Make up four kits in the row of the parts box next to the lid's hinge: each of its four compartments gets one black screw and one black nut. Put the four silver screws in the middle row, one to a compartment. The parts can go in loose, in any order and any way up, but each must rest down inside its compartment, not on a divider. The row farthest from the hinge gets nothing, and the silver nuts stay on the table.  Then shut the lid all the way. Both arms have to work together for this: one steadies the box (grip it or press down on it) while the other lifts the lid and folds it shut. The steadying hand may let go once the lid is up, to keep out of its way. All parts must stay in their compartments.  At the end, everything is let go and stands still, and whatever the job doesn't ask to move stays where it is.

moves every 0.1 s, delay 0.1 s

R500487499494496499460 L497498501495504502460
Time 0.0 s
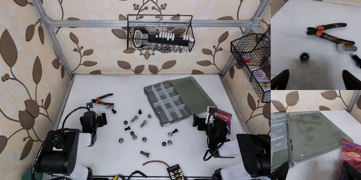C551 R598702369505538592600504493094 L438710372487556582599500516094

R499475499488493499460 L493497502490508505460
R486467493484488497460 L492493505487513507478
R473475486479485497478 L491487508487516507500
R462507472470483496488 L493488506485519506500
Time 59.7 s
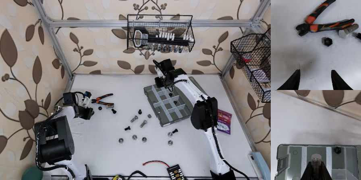C551 R538698425483586548594500534015 L429708379519583552592503462054

R500501498
R500501498
R500501498
R500501498
R501501498
R501501499
R501501499
R500510500
R500518503
R500527504
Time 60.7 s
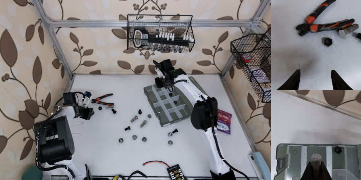C551 R539699425483586548594500534015 L429708379519583552592503462054

R499530507
R498527508503500501490
R498523510504500501490
R498512510504500501490
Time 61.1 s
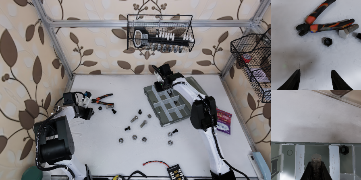C551 R539710424484588545594500534015 L429708379519583552592503462054

R498504510504500502490
R499503507503500501514
R500502506502500501508
R500503505502500500506
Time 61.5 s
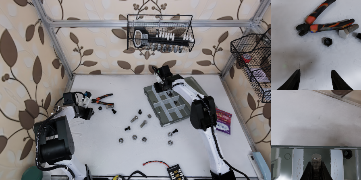C551 R538710426483586547594500534020 L429708379519583552592503462054

R501504503
R501504502
R501505501
R501506499
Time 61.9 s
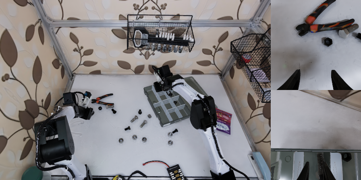C551 R538710427482585549594500534022 L429708379519583552592503462054

R502491499
R502473499
R500457496499502501500
R497446494499504502500
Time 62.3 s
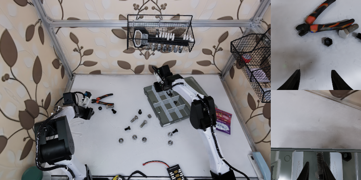C551 R538708427483586548594500534022 L429708379519583552592503462054

R497451489497504502500
R492468474491510503500
R490487460485516504500
R484503447481520503530
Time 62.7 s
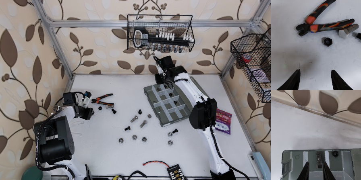C551 R538693426484585549596503526022 L429708379519583552592503462054

R478502443482522504530
R484493455488517503517
R488480459492519503500
R490471461495522503500
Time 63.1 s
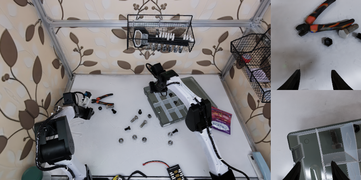C551 R531703413490593535599506512052 L429708379519583552592503462054

R493469468497519503500
R491474463497520502500
R487479457496521501500
R491481461496519500500
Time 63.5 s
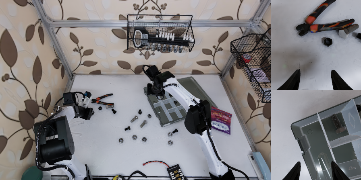C551 R528702406495595532600507495052 L429708379519583552592503462054

R489479460497520499500
R490479458498522499500
R495479462499521498500
R493480458500521498500
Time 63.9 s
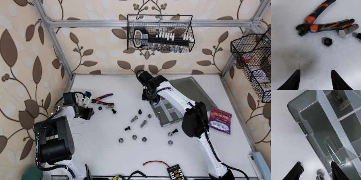C551 R522704394503596527597504476052 L429708379519583552592503462054

R492480456501523497500
R495479461501521497500
R494480459502521496500
R495482457503522495500
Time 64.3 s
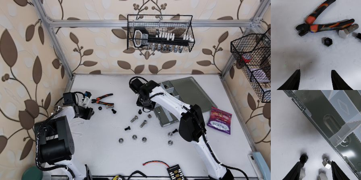C551 R518705385509596525592501462052 L429708379519583552592503462054

R498483462504521495500
R497486460505521495500
R499489462505520495500
R502492465505519494500
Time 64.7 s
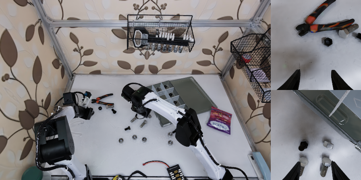C551 R513704374515595526585501447052 L429708379519583552592503462054

R504492470504516494500
R507495477504513494500
R510500482503510493500
R511503484502508493500
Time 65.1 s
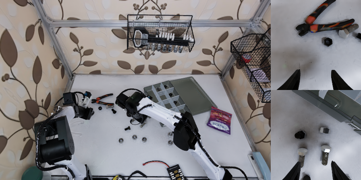C551 R510705367519594527577503436052 L429708379519583552592503462054

R510503486501506493500
R508502487502504494500
R507502488502504494500
R507503487501503494500
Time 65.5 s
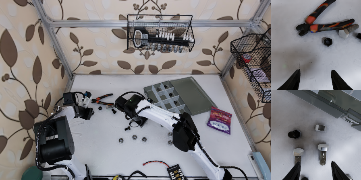C551 R511707365522594527574502432052 L429708379519583552592503462054

R506500488502503495500
R507500489501502495500
R508498491501502494500
R507493493501501495500
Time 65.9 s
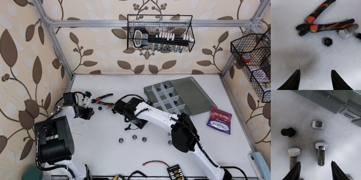C551 R511710363523593527572502431052 L429708379519583552592503462054

R507492493501501495500
R507493493501501495500
R507492493501501495500
R507493494501500495500
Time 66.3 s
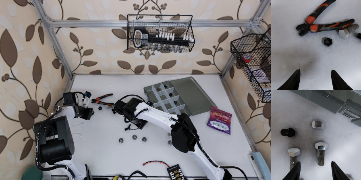C551 R511710363524593528572502430052 L429708379519583552592503462054

R506494495500500496500
R505494498
R503495500
R501496501
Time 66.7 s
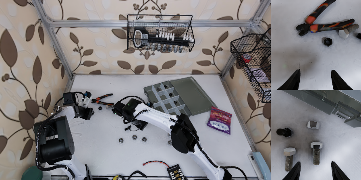C551 R513709362528592528572499430052 L429708379519583552592503462054

R500498501
hold
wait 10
R501507502
R503513504
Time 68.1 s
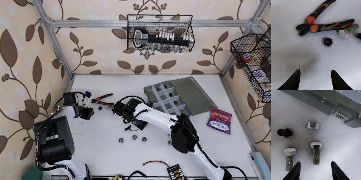C551 R512709362528592528572499430052 L429708379519583552592503462054

R505515503
R505515503
R504512505
R503509505
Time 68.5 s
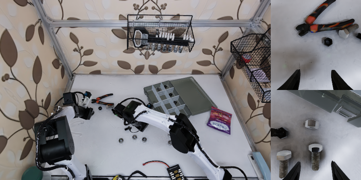C551 R513714362529592527572498431052 L429708379519583552592503462054

R503507505
R503505503
R503506502
R502506502
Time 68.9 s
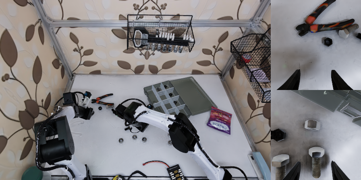C551 R513717363528592528572499430052 L429708379519583552592503462054

R502507502
R503505501
R504505501
R504503500
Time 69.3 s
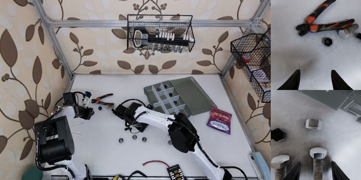C551 R513718363527592529572501431052 L429708379519583552592503462054

R504502500
R505502500
R505502500
R504501500
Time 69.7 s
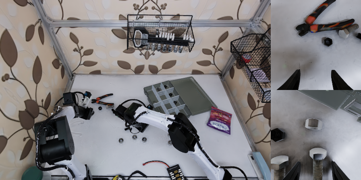C551 R513718363527592528572500431052 L429708379519583552592503462054

R502499501
hold
hold
hold
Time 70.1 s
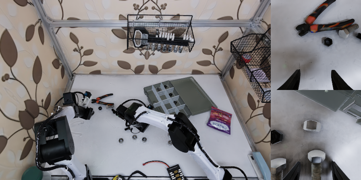C551 R514719363528592528572499431052 L429708379519583552592503462054

R500499500500500500460
R500499500500500500460
R500499500500500500466
R500499500500500500485
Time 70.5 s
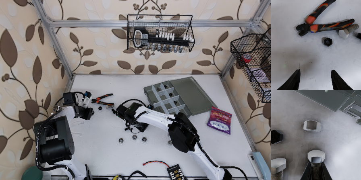C551 R514719363528592528572499431015 L429708379519583552592503462054

R500499500500500500486
R500499500500500500486
R500486500499499500490
R500472500
R504453505495492500490
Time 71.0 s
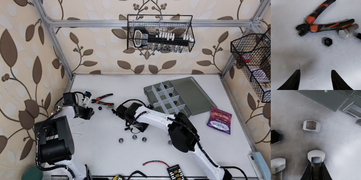C551 R514718363528592527572498431015 L429708379519583552592503462054

R507439510492486502490
R518440519490480501490
R528446527489477501490
R531464529489476500490
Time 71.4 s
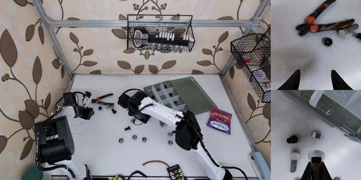C551 R517702369523594526580497440015 L429708379519583552592503462054

R528480529490476500490
R521489525491477500490
R515493526494476502490
R513493530496476503490
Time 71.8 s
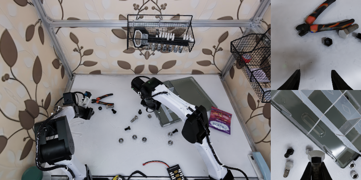C551 R530694380520596520590490458015 L429708379519583552592503462054

R512496531497478504490
R514495536499478505490
R513496539501477505490
R510500537501478505490
